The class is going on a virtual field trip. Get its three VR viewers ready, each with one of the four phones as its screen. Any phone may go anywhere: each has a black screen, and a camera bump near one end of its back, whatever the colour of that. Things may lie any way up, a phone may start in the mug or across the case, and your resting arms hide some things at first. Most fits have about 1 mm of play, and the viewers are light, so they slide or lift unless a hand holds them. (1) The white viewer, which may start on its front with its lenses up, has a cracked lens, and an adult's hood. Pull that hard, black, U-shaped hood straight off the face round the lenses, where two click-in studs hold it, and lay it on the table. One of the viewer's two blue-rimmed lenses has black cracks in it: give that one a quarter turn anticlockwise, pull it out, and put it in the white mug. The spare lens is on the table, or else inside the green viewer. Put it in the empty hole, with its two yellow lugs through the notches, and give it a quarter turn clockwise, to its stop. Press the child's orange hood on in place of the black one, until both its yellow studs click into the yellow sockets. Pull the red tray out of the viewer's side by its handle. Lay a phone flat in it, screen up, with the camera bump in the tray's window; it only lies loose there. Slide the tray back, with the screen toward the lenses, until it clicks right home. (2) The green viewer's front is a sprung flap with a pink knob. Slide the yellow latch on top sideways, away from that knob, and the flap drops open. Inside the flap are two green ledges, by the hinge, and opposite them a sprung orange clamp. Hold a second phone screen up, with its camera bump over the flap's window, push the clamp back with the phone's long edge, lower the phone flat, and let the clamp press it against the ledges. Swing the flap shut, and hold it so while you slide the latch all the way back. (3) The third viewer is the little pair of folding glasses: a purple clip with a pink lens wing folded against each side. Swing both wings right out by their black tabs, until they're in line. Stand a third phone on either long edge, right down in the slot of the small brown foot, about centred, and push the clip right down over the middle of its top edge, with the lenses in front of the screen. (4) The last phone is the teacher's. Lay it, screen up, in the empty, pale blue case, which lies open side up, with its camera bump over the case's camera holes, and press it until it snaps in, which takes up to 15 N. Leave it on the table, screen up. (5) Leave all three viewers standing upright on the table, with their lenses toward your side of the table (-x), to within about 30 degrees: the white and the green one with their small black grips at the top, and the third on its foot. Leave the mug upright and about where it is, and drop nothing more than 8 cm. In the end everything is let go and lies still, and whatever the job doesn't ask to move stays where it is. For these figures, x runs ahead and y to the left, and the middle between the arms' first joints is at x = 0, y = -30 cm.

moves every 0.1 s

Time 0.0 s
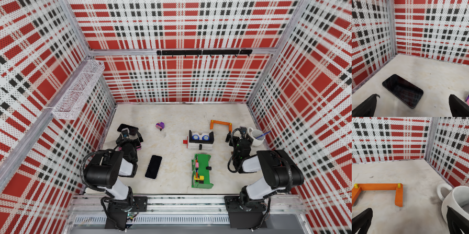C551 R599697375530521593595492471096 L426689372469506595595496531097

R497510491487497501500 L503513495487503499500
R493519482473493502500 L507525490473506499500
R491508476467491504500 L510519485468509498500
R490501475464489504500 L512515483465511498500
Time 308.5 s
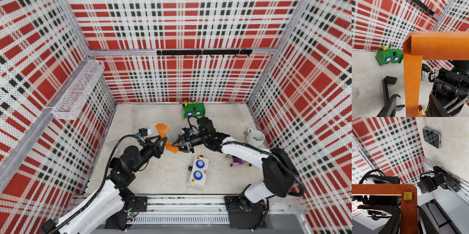C551 R495667334405526481531590469021 L484656343561508579573456448034

L500502500500500500461
L500502500500500500482
L500501500500500500492
L500502500500500500492
L500502500500500500492
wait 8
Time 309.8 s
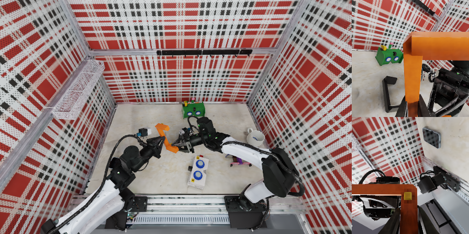C551 R495667334405526481531590469021 L484656343561508579573456448014

R500500500500500500519
R500500500500500500519
R501500500500500500515
R501503498 L500498500
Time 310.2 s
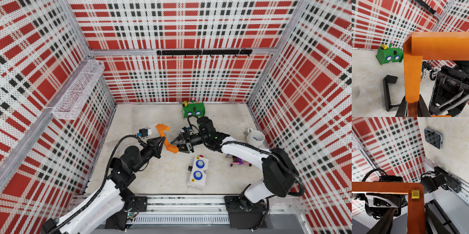C551 R494666334405526482530591470039 L484657343561509579573456448014

R501503498 L500498500
R501503498
R516503497498499497500
R531502497499497496500 L500498500
R552506500505500489500 L493511492494498505490
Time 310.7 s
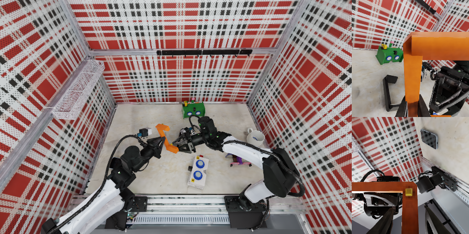C551 R499668336406529482533589469039 L484658343561509579573456448014

R566505502511502483500 L486523485488495509490
R572506503519504477500 L496532482480495516490
R573513503523505470500 L509535483474496522490
R573520503523506466500 L522533485471498525490
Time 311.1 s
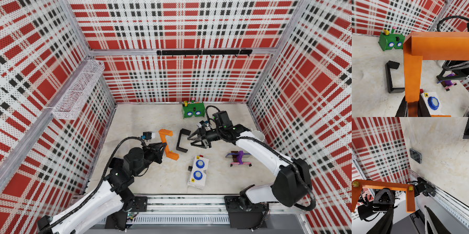C551 R519667342412548498547587484039 L488663337560529575578458454014

R573522505523507465500 L524539486469498527490
R574522506523508465500 L520541484469497527490
R575520507523509465500 L518540481470498527490
R574515510524509466500 L518533479471498526490
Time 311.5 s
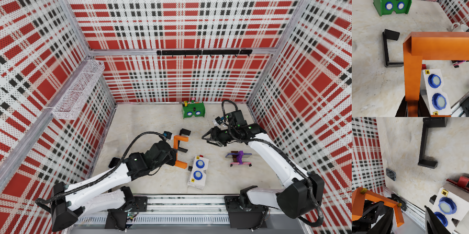C551 R540669347431569523570571497039 L500674332550565558586467462014

R573514513525510466500 L518532477470499526490
R569517511522510468500 L516534477469499528490
R566519508519510470500 L514535475468500529490
R549517503512507478500 L512534472467500530490
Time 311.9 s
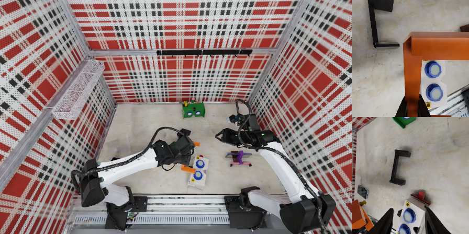C551 R559671351456576547587549503039 L513682329533587536592479468014

R534513500507505486500 L509533469467501531490
R518510498503502492500 L510530470468501530490
R510509497501501495500 L510528471469501530490
R506508497500500496500 L506527477475500524490
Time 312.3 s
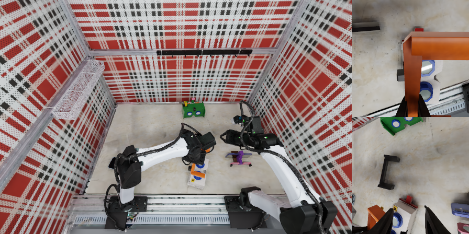C551 R565673351463577552591542502039 L527691326514598511595490469014

R505507496 L500527481481500520490
R504507496 L485520483488500516490
R504507496 L480512486492499512490
R503506496 L478505487494499510490
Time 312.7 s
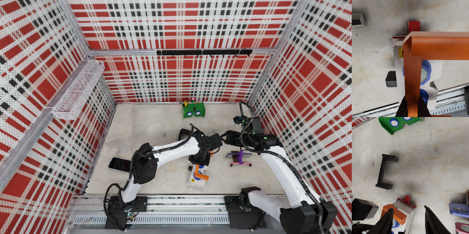C551 R565674351464578552591540503039 L530697325508600504595494469014

R502503498 L478504487495499510490
R502501499 L478504487495499510490
L478504488495499510490
L478504488495499510490
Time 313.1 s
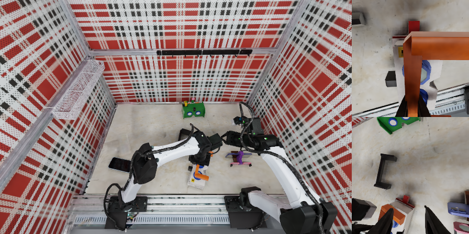C551 R566674351465578552592540503039 L530697325508600503595494470014

L478504488495499510490
L479504489495500510490
L481503490496500508490
L484502492496500507490
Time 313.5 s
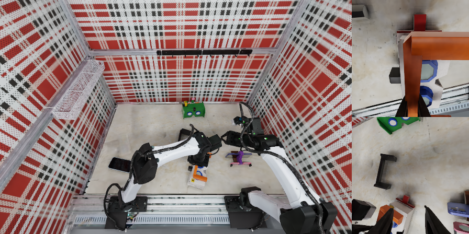C551 R566674351465578552592540502039 L528698323503600501595497470014

L489501494497500505490
L491500496498500504490
L496500498
hold
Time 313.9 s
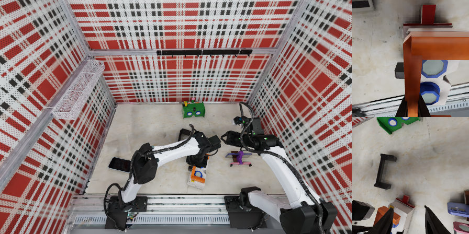C551 R566674351465578552592540502039 L525698322499600499595501470014

hold
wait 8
L502503500501500498490
L503505500501499497490
L501508498500499498490
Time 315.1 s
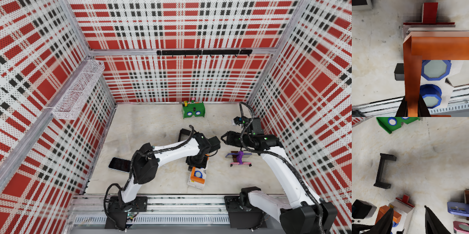C551 R566674351465578551592540502039 L525700322498600499596501471014

L501505498500499499490
hold
L502498500
L501498500
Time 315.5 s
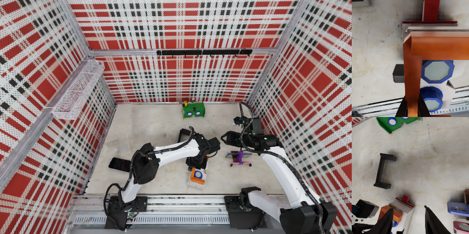C551 R566674351465578551592540502039 L525702321499600498596501471014

L500498500
L500498500
L500497500
L500497500
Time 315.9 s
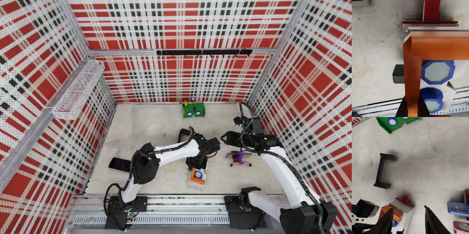C551 R566674351465578551592540502039 L525702321499600498596501471014

L500497500
L500497500
L500496500
L500497500
L500497500
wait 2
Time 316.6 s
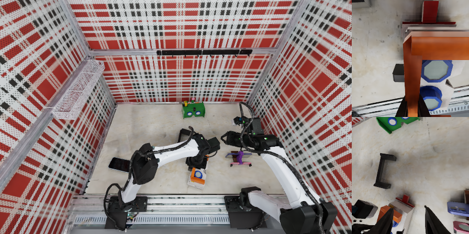C551 R566674351465578551592540502039 L525701321500600499596500471014

hold
L501504501
L502507501500500499490
L502511501
L501513501
L501513501500500500490
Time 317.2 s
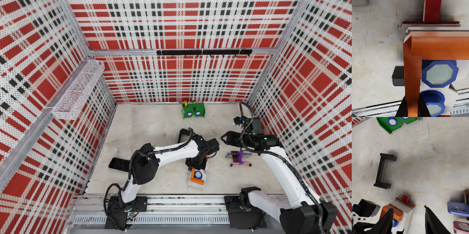C551 R566674350465578551592540502039 L525704321500600499596500471014

L501513501
L496520498498500504490
L490528496496500508490
L487534494495500510490
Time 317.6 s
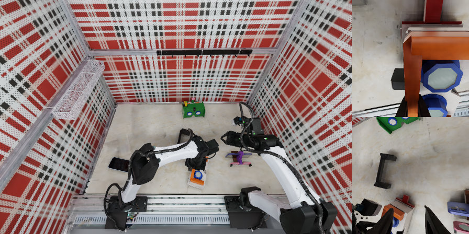C551 R566674350465578551592540502039 L524705321500600499596500471014

L483540492494500513490
L481545491493500515490
L478550489492501517490
L478550490492500517490
L478550490492501517490
L478550490492501517490
L478550490492501517490
L486534493495500511490
L494519497497500506490
L498510499499500503490
L502502501500501500490
L501503501
L501503501
L501504501
L501504501
L501503501
L501503501
L501503501
L501503501
L501503500
L501503500
L500503500
L500503500
L500503500
L500503500
L500503500
L500503500
L500503500
L500503500
L500503500
L500503500
L500502500
L500503500500500501523
L500502500500500501523
L500502500500500501517
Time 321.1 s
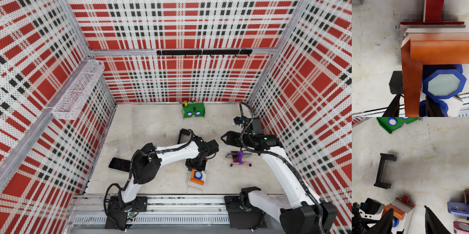C551 R566674350465578551592540502039 L525707321499600498596500471036

L500496500
L500494500
L500495500
L498483501500501499500
L497472502500503499500
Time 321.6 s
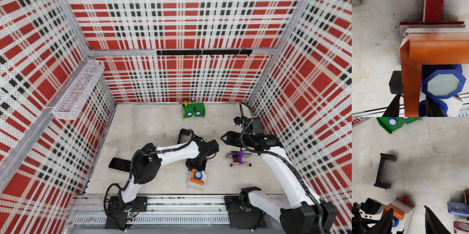C551 R566674350465578551592540502039 L525706321500600499595500470036

L500465506505513492500
L501465508508523485500
L496474507511530480500
L497481507513534477500
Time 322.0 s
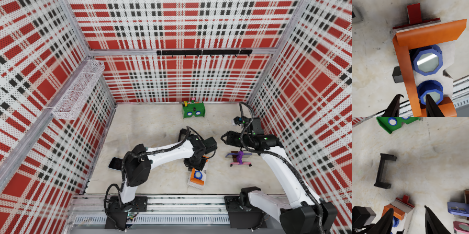C551 R566674351465578551592540502039 L524699321510599503586492450036

L496489508513535476500
L501493510513536475500
L502494509513537474500
L503492508513537473500
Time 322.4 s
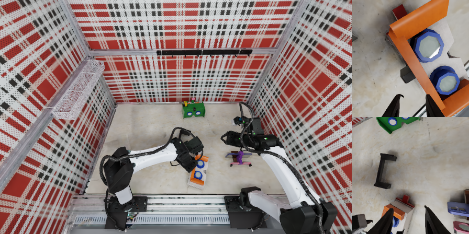C551 R566674351465578551592540502039 L518701322528596503563484424036

L503490507514538472500
L504489506514538472500
L503489505515538471500
L502490504515539471500
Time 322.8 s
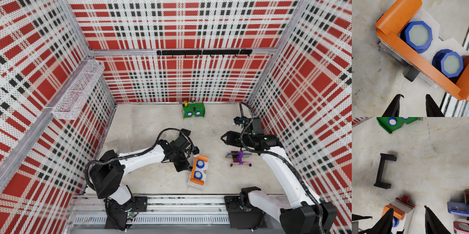C551 R566674351465578551592540502039 L514703323547588497532480407036

L500491503515539471500
L500491502515539471500
L499490501515538471500
L497490500514538471500
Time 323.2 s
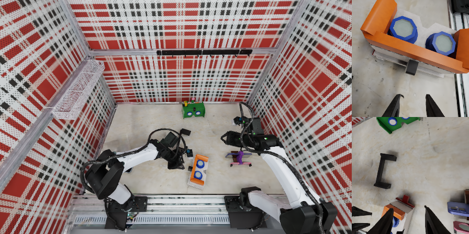C551 R566674351465578551592540502039 L510704325562577486496486401036

L500495502513533474500
L502503503511528477500
L507507499507518484500
L511506496503509489500
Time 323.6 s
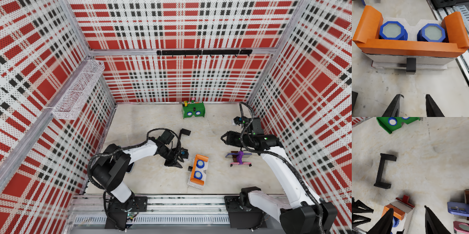C551 R566674351465578551592540502039 L509707326568569477473495404036

L510501496501504492500
L508498497500502493500
L506497497499502494500
L505498496499502495500
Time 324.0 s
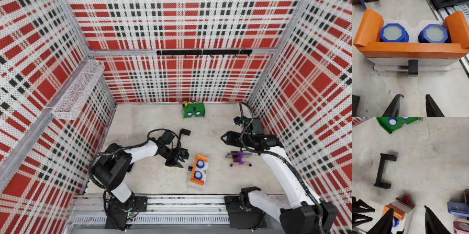C551 R566674351465578551592540502039 L510707327570568478472498404036

L504498495498502495500
L504498495498502495500
L503498496498501496500
L502499498499501497500
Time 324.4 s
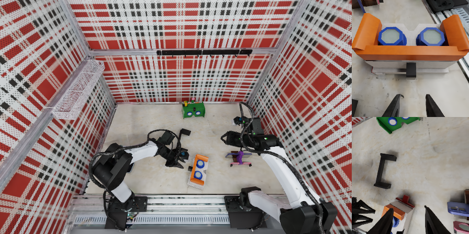C551 R566674351465578551592540502039 L511707326571566476470498405036

hold
hold
hold
hold
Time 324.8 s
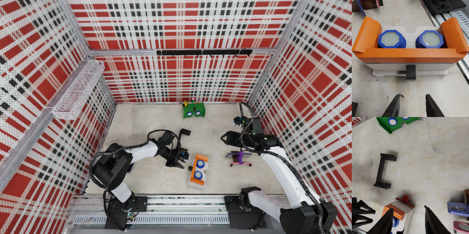C551 R566674351465578551592540502039 L512707326572565476470498405036

hold
L501502501
L504504501501499501500
L507506501
L509507500
L509509500501498502500
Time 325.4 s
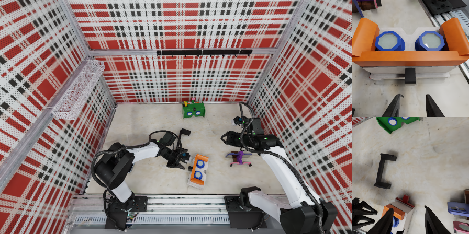C551 R566674351465578551592540502039 L514708325573564475469498405036

L509509501501497503500
L509509502502497503500
L509510503502497503500
L509511503502497503500
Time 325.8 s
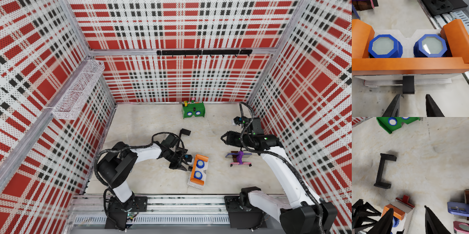C551 R566674351465578551592540502039 L517710323572564474468498405036

L509511504502497503500
L508510503503497504500
L508510504503497504500
L506508504503497503500
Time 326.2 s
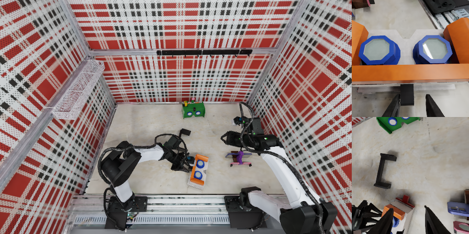C551 R566674351465578551592540502039 L519713322571565474468497405036

L504507504502497503500
L502505505503497503500
L501503505503497503500
L501503505502497503500
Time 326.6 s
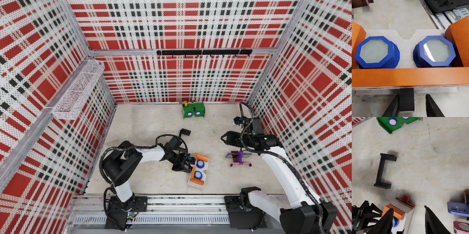C551 R566674351465578551592540502039 L520713322571565474468497405036

L500503505502497502500
L500503505502497502500
L500503505502498502500
L500502504502498502500
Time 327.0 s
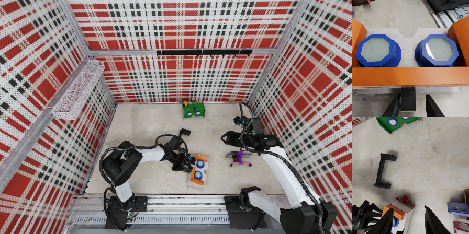C551 R566674351465578551592540502039 L520714322571566475469498405036

L500501503
L500501503
L501500502
hold
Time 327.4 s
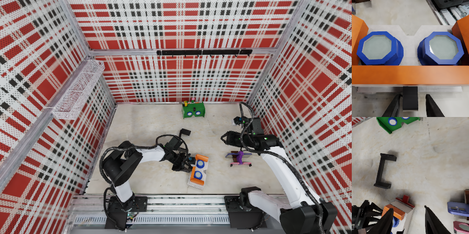C551 R566674351465578551592540502039 L520714323570567477470498405036

hold
hold
hold
L501499500500500500471
L501499500500500500471
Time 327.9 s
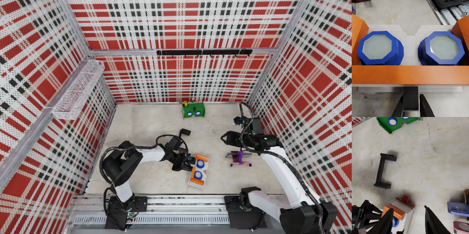C551 R566674351465578551592540502039 L520715323570568477470498405018

L501499500500500500486
L500499500500500500492
L500499500500500500492
L500499500500500500492
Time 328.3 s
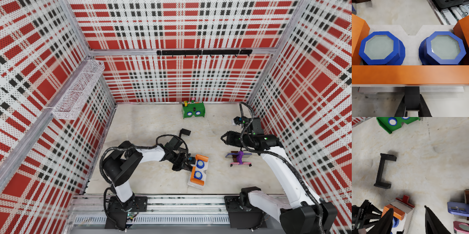C551 R566674351465578551592540502039 L520715323570568477470499404016

L496487496498501502490
L491476492497501505490
L487460492501504509490
L483447492506506511490
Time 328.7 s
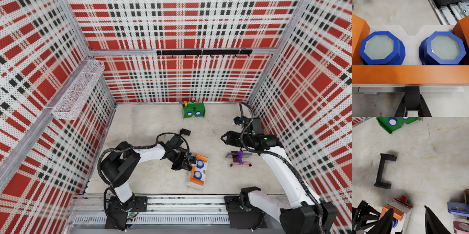C551 R566674351465578551592540502039 L518712323563574477470495405016

L483445495516513514490
L487446498525521514490
L492449500529525514490
L493453501530526515490
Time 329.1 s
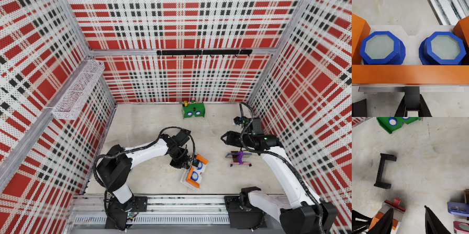C551 R566674351465578551592540502039 L514702322541590484454505411016

L492456502531526515490
L491458504531525515490
L491461505531524516490
L491463507531523516490
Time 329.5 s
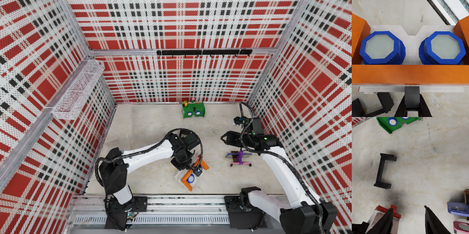C551 R566674351465578551592540502039 L512694321520598502430515430016

L493465508532523516490
L493468510532522517490
L492473510532521518490
L491476511533521520490
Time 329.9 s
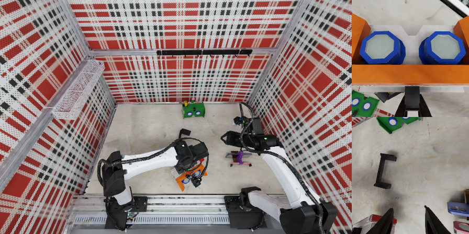C551 R566674351465578551592540502039 L511690319505597524412516455016

L493478512534520519490
L495477514535520518490
L497481514535519516490
L497486512535518516490
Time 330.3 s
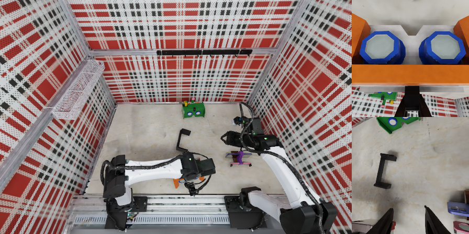C551 R566674351465578551592540502039 L512688317498588548402509480016

L495502511527513513490
L496511511520508508490
L494508514514503505490
L494501514512501503490
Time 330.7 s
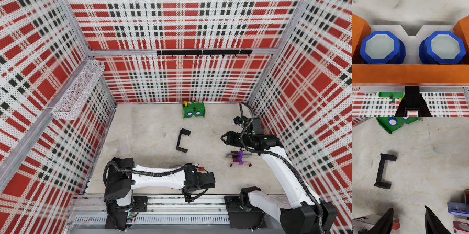C551 R566674351465578551592540502039 L511696315495583555400500491016

L496490516512501501490
L495485517512500501490
L495484517512500501490
L494483517512500502490
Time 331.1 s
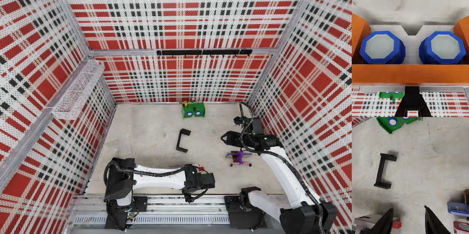C551 R566674351465578551592540502039 L511698315496583556400501491016

L494483516511500502490
L494483516511500502490
L494484515511500501490
L495485512509500501490
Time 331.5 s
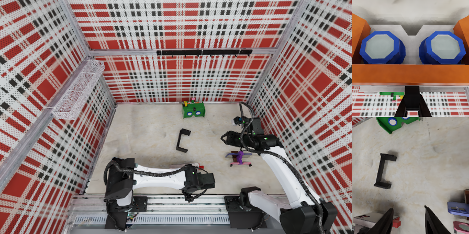C551 R566674351465578551592540502039 L511696316495581559400500492016

L495487510508500501490
L496489507506500500490
L497491505504500500490
L498493503
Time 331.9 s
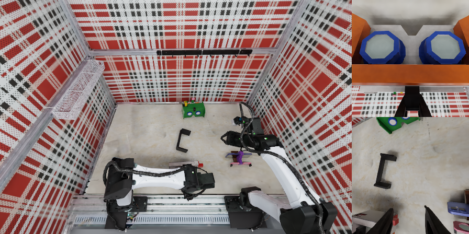C551 R566674351465578551592540502039 L510694318495577563400500492016

L499496501
hold
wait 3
L501503500500499498490
L502506500
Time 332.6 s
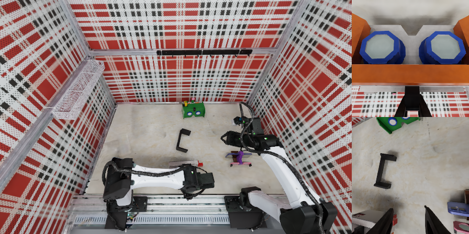C551 R566674351465578551592540502039 L510694318495577564400500492016

L503508500
L503510500
L504511500
L503512500
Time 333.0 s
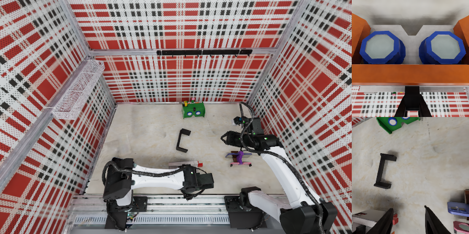C551 R566674351465578551592540502039 L510695318495577564400500492016

L503513500501499498490
L503514500
L504514500
L504514500
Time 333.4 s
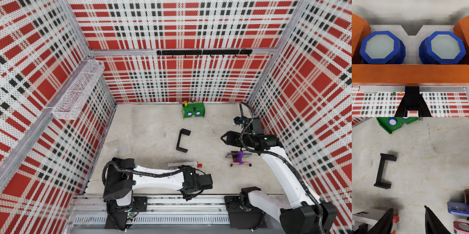C551 R566674351465578551592540502039 L509697318495576564400500492016

L504514500501500499490
L504516500
L504516499
L504517499
